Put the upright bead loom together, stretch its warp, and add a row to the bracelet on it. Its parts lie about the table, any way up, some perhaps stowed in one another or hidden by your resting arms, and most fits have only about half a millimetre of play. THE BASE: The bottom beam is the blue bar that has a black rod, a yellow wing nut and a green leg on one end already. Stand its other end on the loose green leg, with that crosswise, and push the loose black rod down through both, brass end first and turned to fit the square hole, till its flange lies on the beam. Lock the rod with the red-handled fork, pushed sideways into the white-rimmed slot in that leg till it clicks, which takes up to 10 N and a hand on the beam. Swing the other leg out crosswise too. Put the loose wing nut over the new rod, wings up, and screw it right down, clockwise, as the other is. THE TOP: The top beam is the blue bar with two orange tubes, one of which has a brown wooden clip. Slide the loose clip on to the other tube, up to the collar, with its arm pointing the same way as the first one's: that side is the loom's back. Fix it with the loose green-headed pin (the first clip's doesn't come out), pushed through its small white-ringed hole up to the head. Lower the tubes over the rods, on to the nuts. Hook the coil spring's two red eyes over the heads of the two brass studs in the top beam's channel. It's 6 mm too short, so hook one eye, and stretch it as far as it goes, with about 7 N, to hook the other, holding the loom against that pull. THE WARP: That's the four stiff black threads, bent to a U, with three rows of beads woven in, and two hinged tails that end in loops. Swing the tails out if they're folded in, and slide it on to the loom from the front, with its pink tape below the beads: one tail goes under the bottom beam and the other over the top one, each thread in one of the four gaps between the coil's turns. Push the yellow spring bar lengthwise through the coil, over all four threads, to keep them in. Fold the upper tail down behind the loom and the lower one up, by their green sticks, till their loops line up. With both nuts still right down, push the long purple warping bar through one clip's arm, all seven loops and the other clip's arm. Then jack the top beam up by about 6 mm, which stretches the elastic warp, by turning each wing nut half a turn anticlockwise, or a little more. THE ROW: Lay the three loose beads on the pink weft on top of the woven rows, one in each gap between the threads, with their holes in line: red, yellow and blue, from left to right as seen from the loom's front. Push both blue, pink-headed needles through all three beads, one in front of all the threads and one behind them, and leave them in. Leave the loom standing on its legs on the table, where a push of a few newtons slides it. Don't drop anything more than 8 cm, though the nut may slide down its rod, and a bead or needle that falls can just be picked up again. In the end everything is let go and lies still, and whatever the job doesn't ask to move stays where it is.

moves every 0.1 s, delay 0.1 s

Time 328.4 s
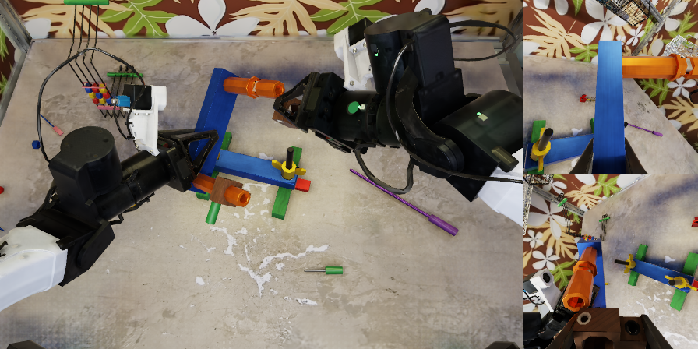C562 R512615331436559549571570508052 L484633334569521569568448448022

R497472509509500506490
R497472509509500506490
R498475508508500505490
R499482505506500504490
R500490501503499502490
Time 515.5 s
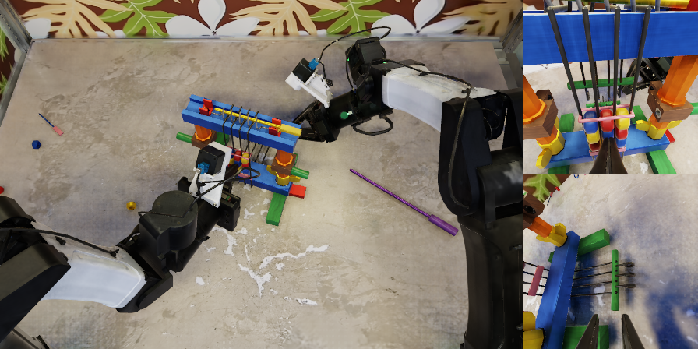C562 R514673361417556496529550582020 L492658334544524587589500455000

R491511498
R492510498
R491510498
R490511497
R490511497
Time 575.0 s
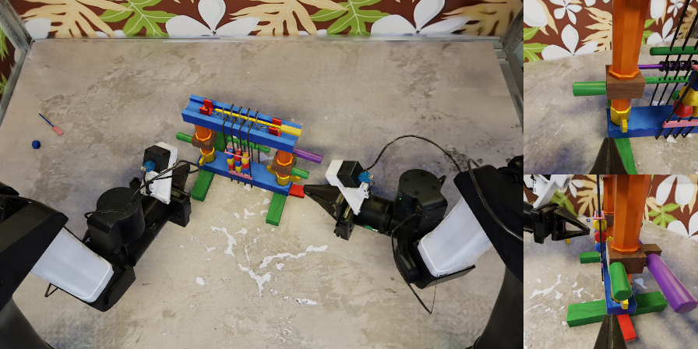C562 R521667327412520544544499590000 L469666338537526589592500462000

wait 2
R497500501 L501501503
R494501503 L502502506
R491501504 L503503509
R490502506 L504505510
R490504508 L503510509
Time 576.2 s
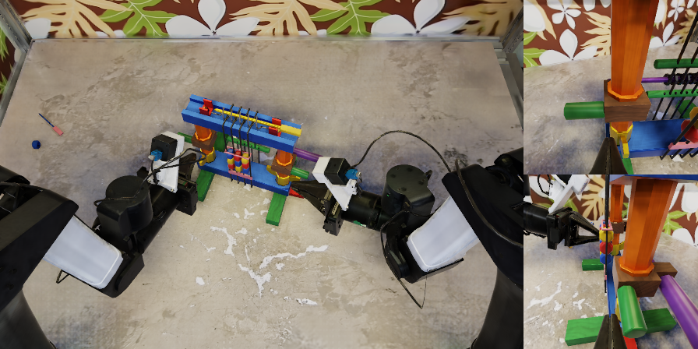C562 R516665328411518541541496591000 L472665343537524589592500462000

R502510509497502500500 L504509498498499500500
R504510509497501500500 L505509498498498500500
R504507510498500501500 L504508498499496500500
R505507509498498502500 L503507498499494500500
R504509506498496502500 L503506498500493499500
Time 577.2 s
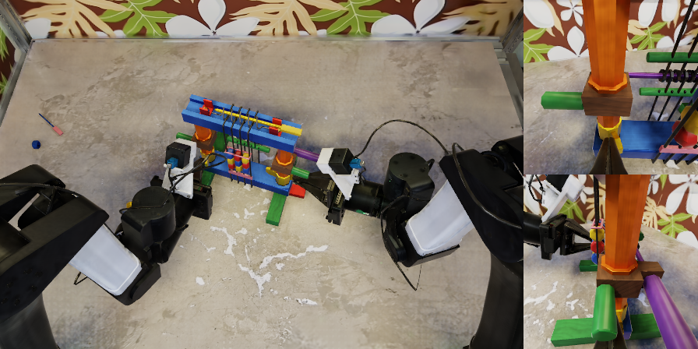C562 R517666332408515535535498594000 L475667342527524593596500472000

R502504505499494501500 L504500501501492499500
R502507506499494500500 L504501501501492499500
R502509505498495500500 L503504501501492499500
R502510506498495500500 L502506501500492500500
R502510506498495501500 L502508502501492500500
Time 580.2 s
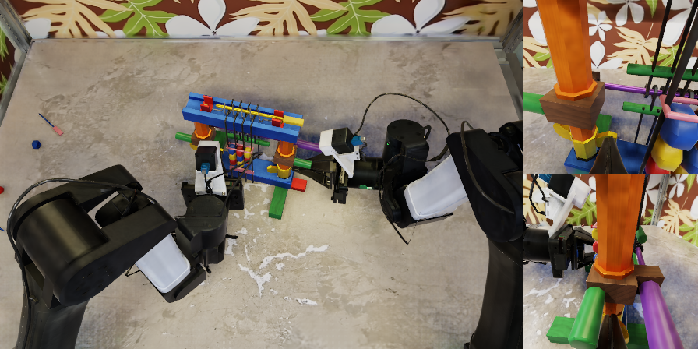C562 R516666338402514516516498599000 L483666345503512599600498497000

L498501500
hold
hold
hold
hold
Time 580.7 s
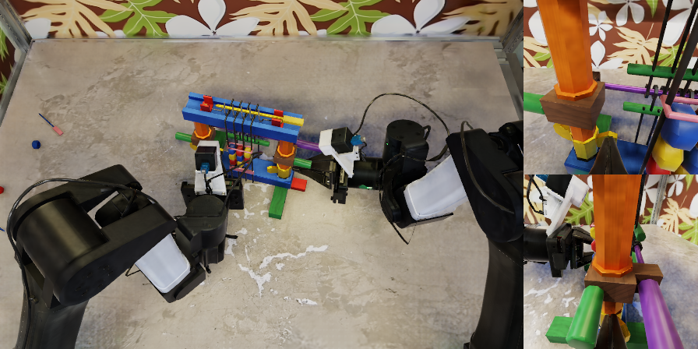C562 R516667338402514517517499599000 L483666345503512599600498497000

R503501501500501500500 L499501499499499500500
R507501501500503500500 L498501499499498501500
R508501502499505500500 L498501499499497501500
R509501502500507501500 L498501499498496501500
R507498502501506502500 L500500499499496500500
R504495502503506503500 L501498501500497499500
R503494503504502503500 L504495502501497498500
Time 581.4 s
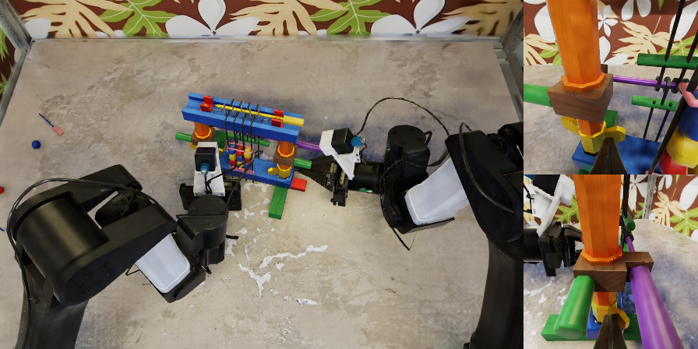C562 R518668340404516524525502597000 L480668345498514599600501501000

R502494503504499504500 L506494503501498498500
R500495501503494504500 L507494503501498498500
R500495502504492504500 L507494502
R499494502504490504500 L506494502501499498500
R498495498503488503500 L507494502501499497500
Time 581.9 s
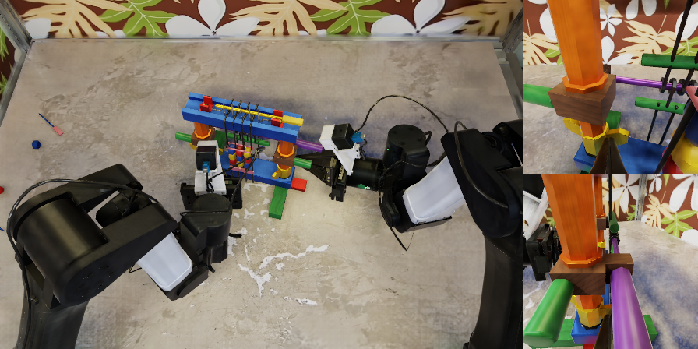C562 R517668343405514528528501596000 L480668346495515599600502504000

R498496496502487503500 L507493503502498497500
R498497494501486502500 L507493503502498497500
R499499491501487502500 L506494502502499497500
R500500489501489502500 L505495502
R501500488502490502500 L505496501
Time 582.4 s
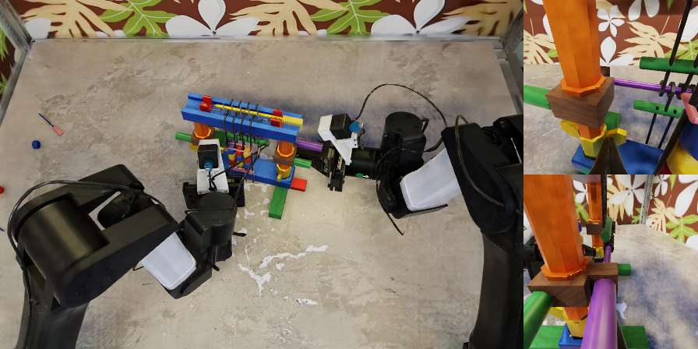C562 R516667346403513522523501597000 L481668346493514599600501507000

R501500489502491502500 L505496501
R501499489502491502500 L505496501
R501499489502491502500 L503497501
R501499489502492502500 L502498501
R500499491501494502500 L501499500
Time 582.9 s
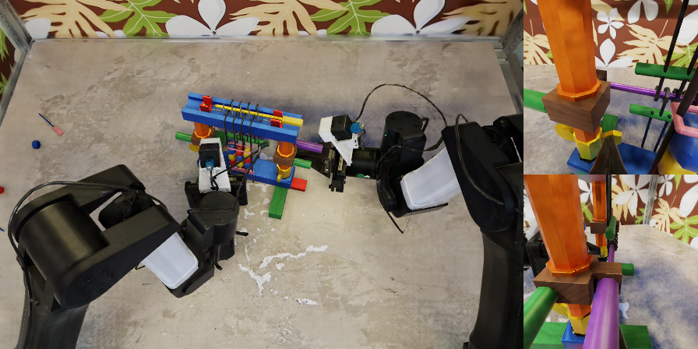C562 R517667345403513519519500598000 L482667347493513599600499507000

R500498493501495501500
R499498496501497501500
R500497498
R500498500
R500498501
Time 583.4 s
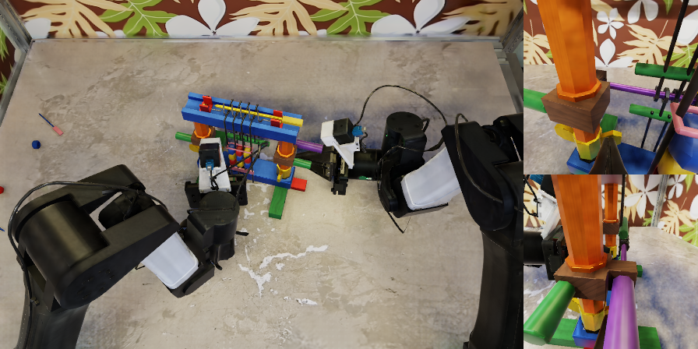C562 R516667343402511514514500599000 L482667347493513599600499507000

R500499502
R500499502
hold
hold
hold
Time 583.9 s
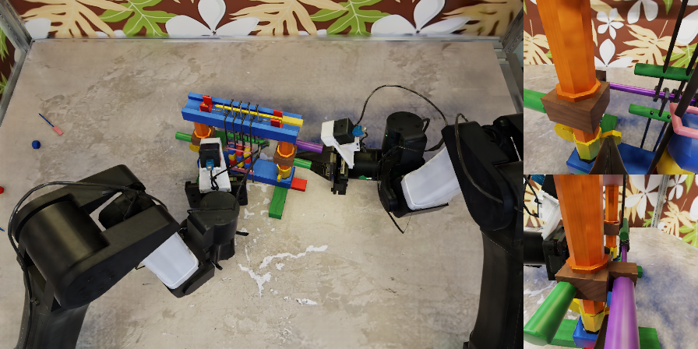C562 R517667343402511514514499599000 L482667346493513599600499507000

R506500500 L500499494
R512500498 L501499488
R517499497 L501498482
R519499493 L497497479
R518498489 L494494480
R517496488 L493490481502497498500
R510493485499504497500 L488490486499503498500
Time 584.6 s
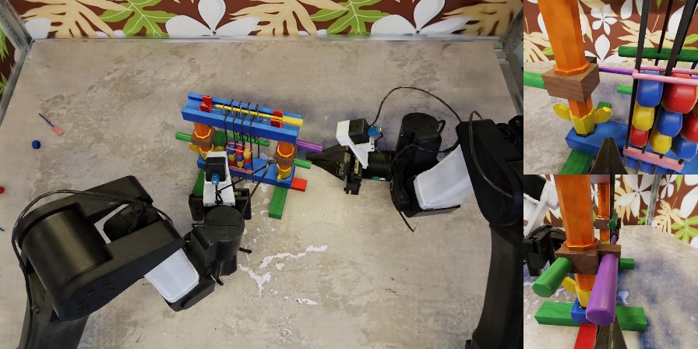C562 R524668344402511517517500599000 L484668340496515599600501504000

R504493482499510494500 L484492489495509499500
R500495481498516492500 L482494493493515499500
R497497485498520491500 L484498497492519500500
R496499488498523491500 L487504497491522502500
R497498491498525492500 L491507495491525504500
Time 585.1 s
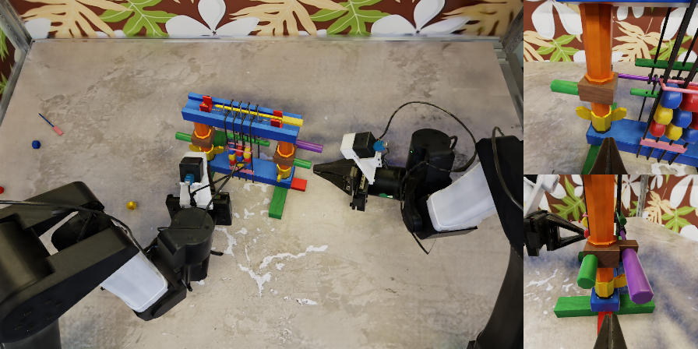C562 R526667336406519529530502595000 L478664337507519598600498493000

R497496494499526493500 L493506495492527504500
R498495496499528494500 L494505495493529504500
R498494497499529495500 L495505495495529505500
R499494498499530496500 L497506494495530505500
R500493500499531497500 L499506494496531505500
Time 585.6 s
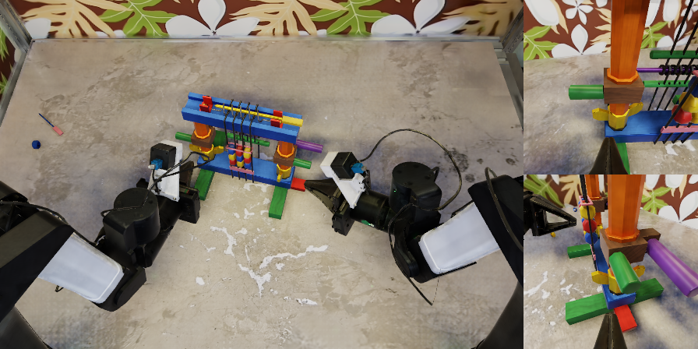C562 R521668330420530551554501584000 L470665339531527591595498468000

R501493500500531498500 L499506494497532504500
R502493501500532499500 L501504495498532503500
R503494501500533500500 L503501498500533502500
R504494502500533501500 L504500499501533501500
R505496502500534501500 L503503498501532500500
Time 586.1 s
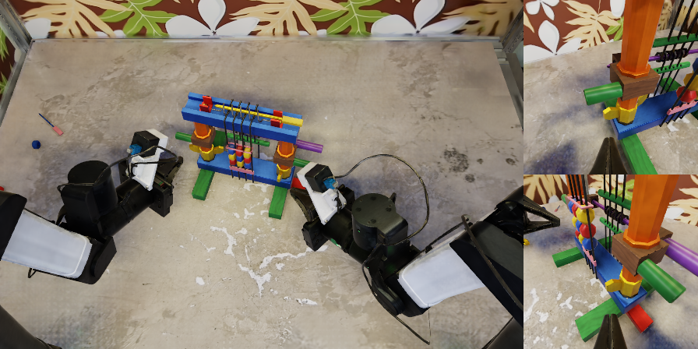C562 R515668326438534571576500565000 L465665342556530577581500442000

R505495504501534501500 L503508496500532500500
R503494505502534502500 L503510495499531499500
R503497505502534501500 L503508497500531497500
R505503504501534500500 L503507497500530496500
R506504504502534499500 L503508497500529495500
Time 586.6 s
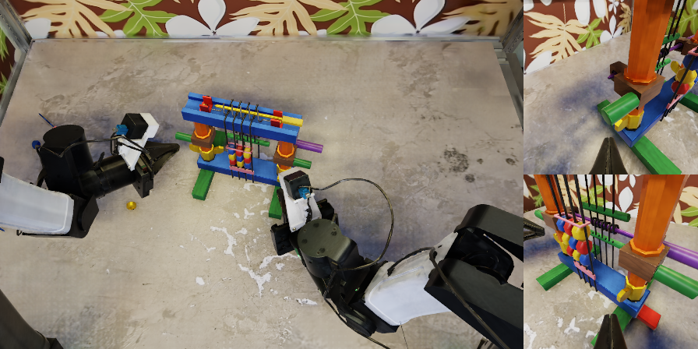C562 R509666326463531587592502538000 L464664348578527557559502419000

R506504503503533499500 L503507496500529493500
R506504503504533498500 L503507495499528492500
R507503502505532498500 L502507495499527491500
R511503500504524497500 L501506490497520492500
R513503499504522496500 L501506489497518491500
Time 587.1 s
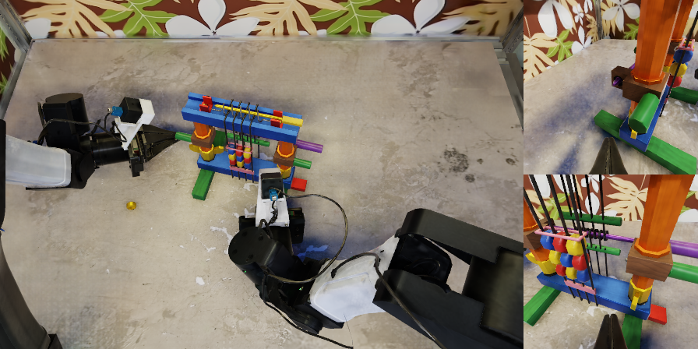C562 R504666328493528596600504506000 L464665354592521532532505405000

R512503499504520495500 L501506488496516490500
R506502499505520496500 L501505493496516490500
R505501498506519495500 L499504491495512492500
R506502497507519494500 L498503487495508493500
R507502498507519493500 L498504483494504494500
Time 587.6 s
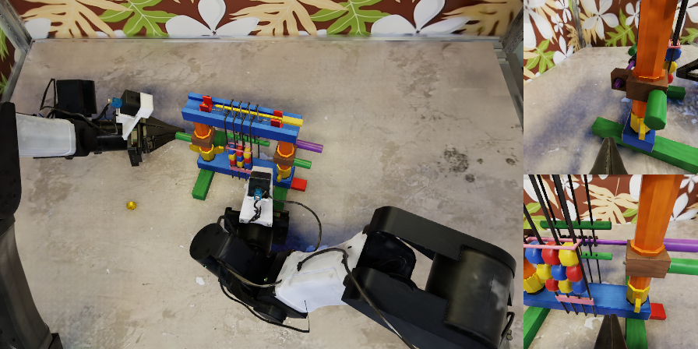C562 R503666330513524596599505485000 L466665356597516516516505401000

R509501496506515493500 L497504485494503494500
R512500494504510493500 L497504488494502495500
R514499491503506493500 L497504489494502495500
R511499492503504494500 L497504492495501496500
R508498493503503494500 L498503494496500497500
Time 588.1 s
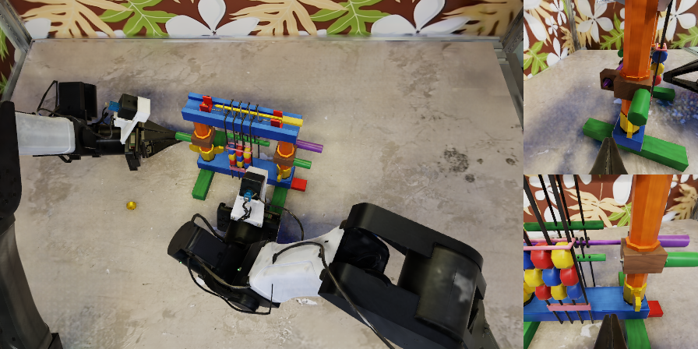C562 R503667331525521594596504473000 L465666353598513513513502401000

R507498494503503495500 L499502496
R506499495502502495500
R505500497501501496500 L500498502
R504501498 L500498502
R502502499 L500499502
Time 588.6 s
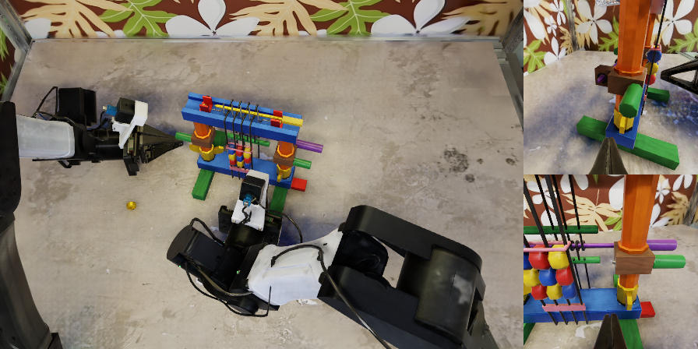C562 R504666330528517594596502471000 L465666351599511512513499401000

hold
hold
hold
hold
R501501503 L504500500
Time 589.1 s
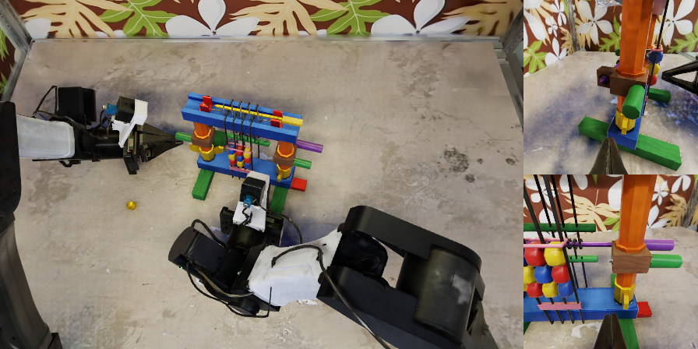C562 R505666330529517594596500471000 L465666352599511513513499401000

R502501506 L507500501
R503501509 L510500502
R503501512 L511498504
R502501514 L513498505503500501500
R502502515 L514499505503500502500
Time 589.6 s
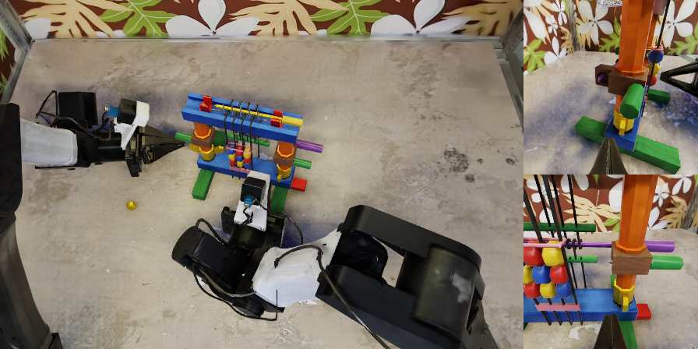C562 R506667331529516595596499471000 L466667351599509513513497401000

R501502514 L514499506503499502500
R500503514499498503500 L513501507502499502500
R501502510499498503500 L509502505502498502500
R501502507499498503500 L505502504502498502500
R501501504498496503500 L503504501501497503500
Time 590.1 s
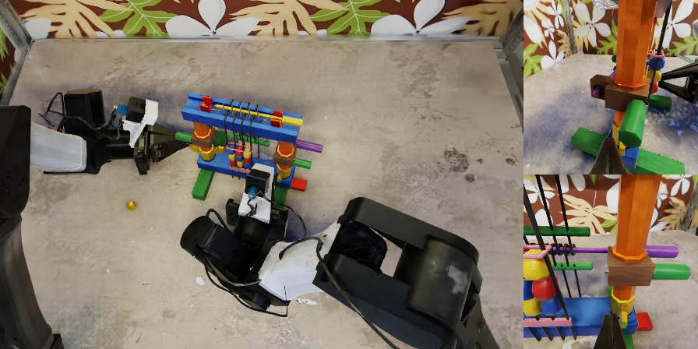C562 R508667334530515594595498470000 L470666351599509512512499401000

R501500503497495503500 L502504500501497503500
R501499503496493504500 L502502500501496504500
R500495503496492506500 L501500500502495504500
R500490504496490507500 L501497501502495504500
R498485506496488508500 L501494502503495504500
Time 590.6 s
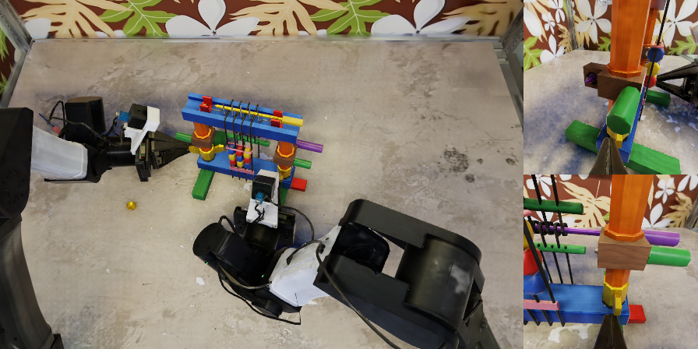C562 R510671332525519595597493476000 L470669349598510514514495401000

R494484507496486509500 L501490503505494504500
R492484507496484509500 L502488503506494504500
R491485506496484509500 L502488502505493504500
R490485506496483509500 L502488504505492503500
R489484506497483509500 L502488504505491503500
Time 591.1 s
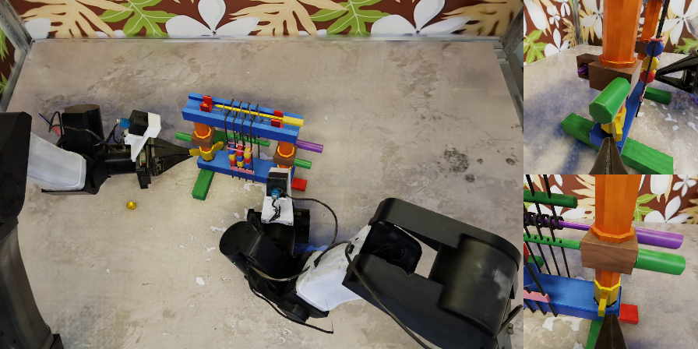C562 R513671332512526596599493489000 L470670347597513519520494402000

R489484506497483508500 L503487505506491504500
R489484505498482508500 L503487506506491504500
R489484505498482508500 L503485509507490505500
R489483504499482508500 L502486510507490505500
R488482505500481508500 L502486510506489505500
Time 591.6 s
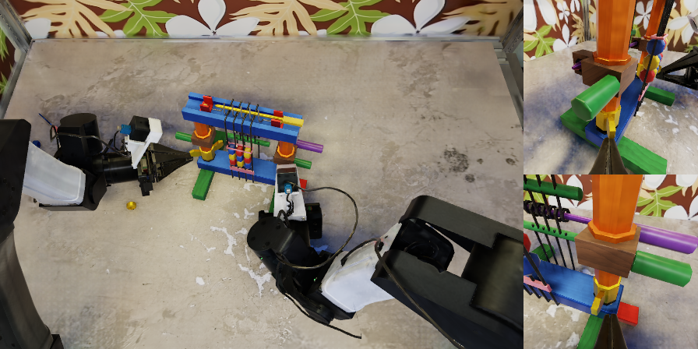C562 R514672332497533594600493506000 L470670345595517527529493404000

R488481504501481508500 L502487509506490504500
R488480504502481508500 L503486508506490504500
R487479504503481508500 L503486508507491503500
R487478504504480509500 L502486507507491503500
R487477504505480509500 L502486508507492502500
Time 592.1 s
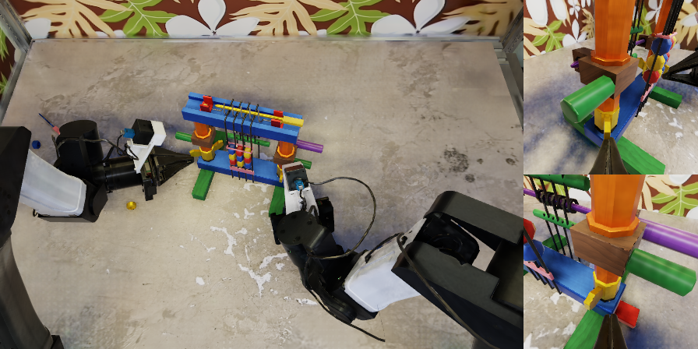C562 R516673332481537591597494523000 L470670344591520535537493407000

R487476503506480510500 L502485507507493502500
R486475503507480510500 L502485508508493502500
R486474503508480510500 L502485507508493502500
R487474503508480510500 L503485507508493502500
R487476502508480510500 L503485507507493502500
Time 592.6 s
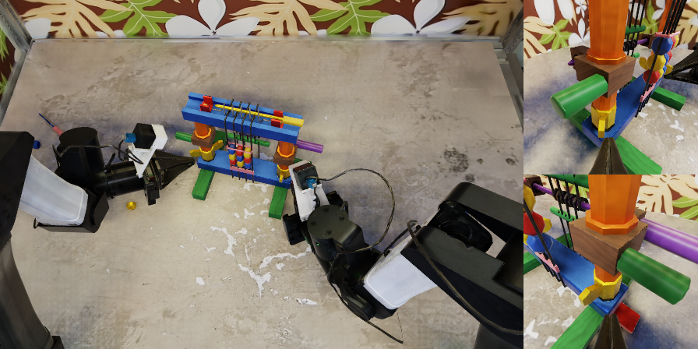C562 R517672332464536586592496540000 L470670343589521540542493410000

R488478502508479509500 L503484507507493501500
R488480501507479508500 L502484507508493501500
R489482499507479508500 L502485507508493501500
R488483498507479507500 L502484508508493501500
R489484497506478507500 L503484508508493501500
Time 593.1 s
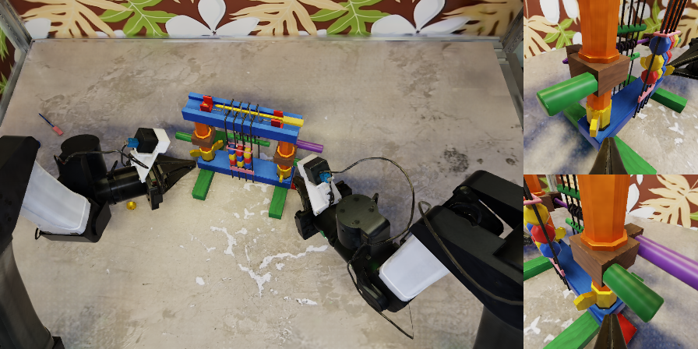C562 R517670334449531580584498554000 L471670342587521544546493412000

R490484497506478507500 L503483508508493501500
R490483497506478507500 L503483508508493501500
R490484496506478507500 L502483508508492501500
R489484496507478507500 L502483509508492501500
R489483497507478507500 L502484508507492501500
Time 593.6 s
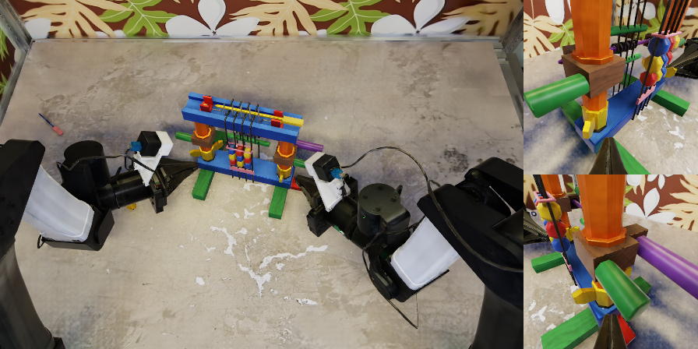C562 R518671334435528570573500568000 L472670341585522548551493414000

R489482498507478507500 L503483509508493501500
R490480499508478507500 L502483509508493501500
R490481498507482506500 L501483509508494501500
R490483496506486505500 L500483509508494501500
R491484495505490504500 L500483509508495501500
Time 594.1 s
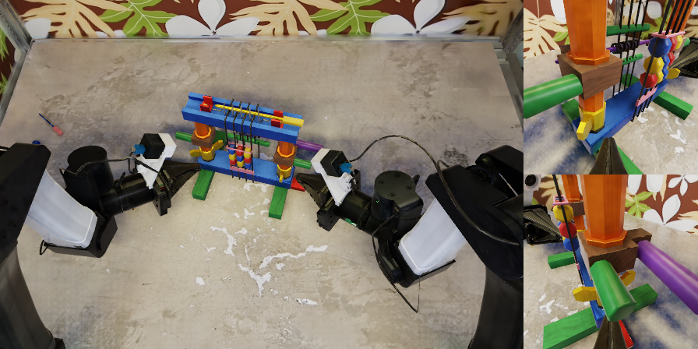C562 R519670335423524559561501579000 L473670340583522552554494416000

R492485497505492504500 L501484509508496501500
R494485499505494504500 L501484509507497501500
R495486500504495504500 L501486507506498500500
R496489500503497503500 L500491506504498500500
R498493500 L500496504
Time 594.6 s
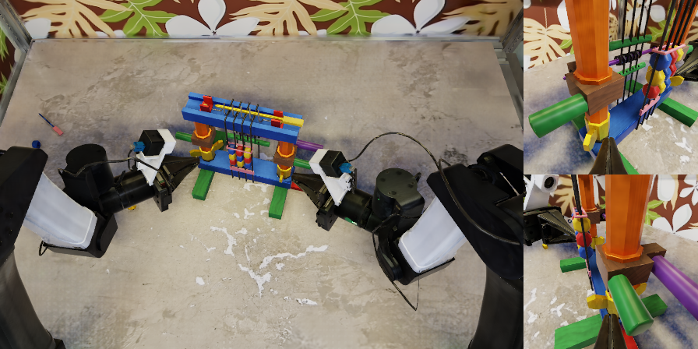C562 R516668334418520554555500583000 L473667342581520555557498418000

R500496501 L500499502
R501497501
R501499501
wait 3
R501499502500496500500 L502499500
R502499503501492501500 L502500499500498500500
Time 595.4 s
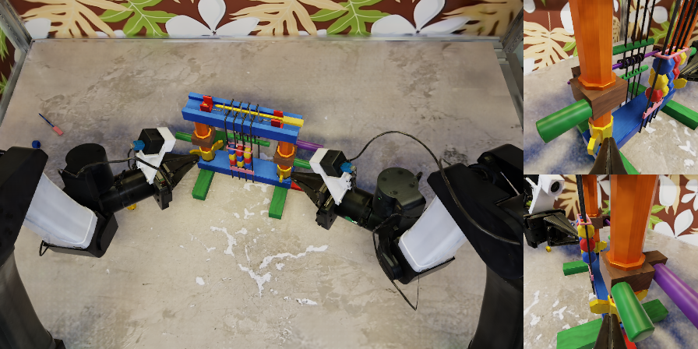C562 R516667334417518553554500584000 L473666343580519557558499418000

R503500503501490501500 L503500499
R501504499500488501500 L503500498500496500500
R499510496499487500500 L502501498500495500500
R499512496498488500500 L501501497499495500500
R500512498498489500500 L501501497499495500500
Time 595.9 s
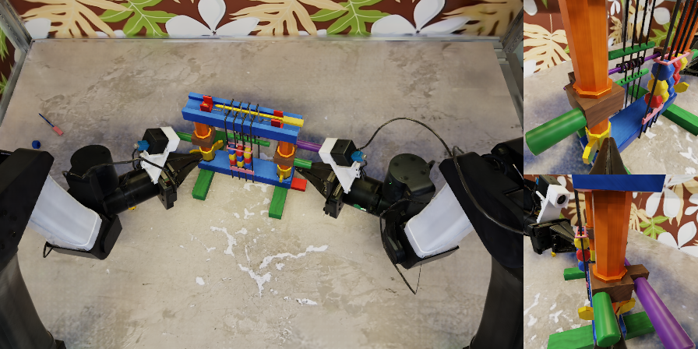C562 R518663337412513546546498589000 L475666343579519559560500420000

R500512497498489499500 L500502497499495500500
R499512498497489499500 L501501497500495500500
R499512498497490499500 L501502497499495500500
R499513498497490500500 L501502497499495500500
R499513498497490500500 L500502497499495500500
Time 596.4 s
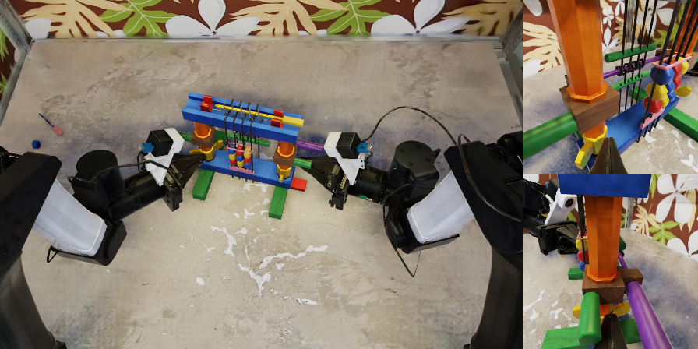C562 R518663339408510537537497593000 L476666343576519562563500423000

R499513499497490499500 L500502498499494500500
R499513499496490499500 L500501498499494500500
R499513497496493499500 L499501498500496500500
R500515497495496498500 L498501498500497500500
R500515497495498498500 L497502498
